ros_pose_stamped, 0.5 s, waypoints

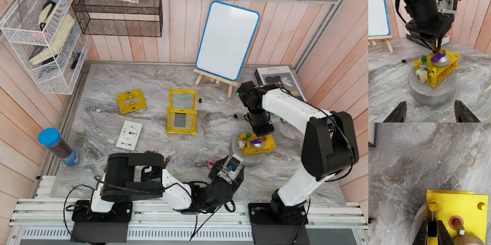R 288 -277 103, 7 -40 -91, -98 -21 1, 9. L 145 -150 119, 80 -58 -16, -59 -81 0, 56. Camera -151 41 839, 54 -2 -84, 1 -100 2
right_pose: {position: {x: 0.2882, y: -0.2773, z: 0.1025}, orientation: {x: 0.761, y: -0.615, z: 0.157, w: 0.135}}
right_gripper: {position: 0.0091}
left_pose: {position: {x: 0.1450, y: -0.1502, z: 0.1195}, orientation: {x: 0.725, y: -0.236, z: 0.615, w: 0.201}}
left_gripper: {position: 0.0562}

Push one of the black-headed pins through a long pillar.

right_pose: {position: {x: 0.2924, y: -0.2854, z: 0.1040}, orientation: {x: 0.751, y: -0.632, z: 0.143, w: 0.122}}
right_gripper: {position: 0.0000}
left_pose: {position: {x: 0.1452, y: -0.1500, z: 0.1192}, orientation: {x: 0.725, y: -0.236, z: 0.615, w: 0.200}}
left_gripper: {position: 0.0569}
